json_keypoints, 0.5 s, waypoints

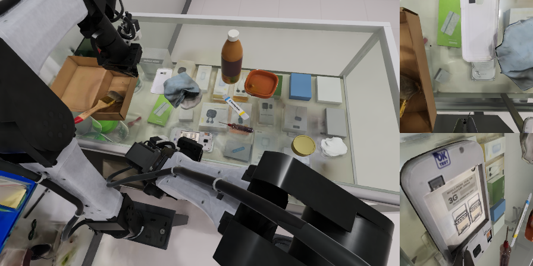R 238 100 21, 70 -11 -71, 69 -18 70, 0. L 390 311 135, 14 0 -99, 1 -100 0, 2. Camera 59 -1 548, 38 18 -91, 21 -97 -10
{"right": {"points": [154.1, 113.4, 106.3, 231.0, 102.0, 14.3, 244.7, 98.5, 28.4]}, "left": {"points": [372.5, 310.6, 254.0, 389.9, 300.0, 135.2, 389.8, 321.5, 135.2]}}

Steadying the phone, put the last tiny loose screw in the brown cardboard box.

{"right": {"points": [152.4, 112.3, 103.6, 227.0, 101.2, 9.7, 241.1, 97.8, 23.5]}, "left": {"points": [425.5, 439.9, 230.5, 440.5, 429.0, 111.5, 440.4, 449.4, 111.4]}}
